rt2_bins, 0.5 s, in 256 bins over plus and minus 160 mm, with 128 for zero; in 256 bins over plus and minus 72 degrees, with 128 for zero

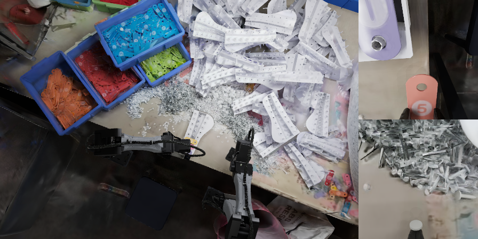R 242 -265 49, 35 -1 -94, -6 -100 -1, 1. L 125 51 41, 0 2 -100, -100 2 0, 23. Camera 51 -40 1408, 16 7 -98, 41 -91 0

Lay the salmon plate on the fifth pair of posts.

0 124 130 114 128 130 128 255 195 85 151 125 128 132 223
